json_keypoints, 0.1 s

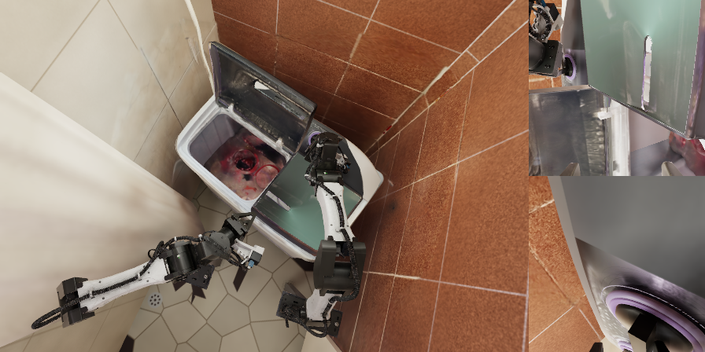R 558 -82 527, 77 17 -62, -64 29 -71, 29. L 216 48 560, 76 -45 -47, -44 18 -88, 47. Camera 131 -22 1392, 27 9 -96, 32 -95 0
{"right": {"points": [465.4, -102.8, 600.7, 573.4, -89.2, 544.5, 541.9, -74.8, 509.2]}, "left": {"points": [125.2, 101.9, 616.8, 201.3, 54.2, 530.3, 231.3, 42.3, 589.5]}}

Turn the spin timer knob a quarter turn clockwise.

{"right": {"points": [461.7, -103.6, 604.4, 569.8, -90.1, 548.3, 538.0, -75.6, 512.7]}, "left": {"points": [125.2, 101.9, 616.7, 201.4, 54.1, 530.6, 231.1, 42.4, 589.1]}}
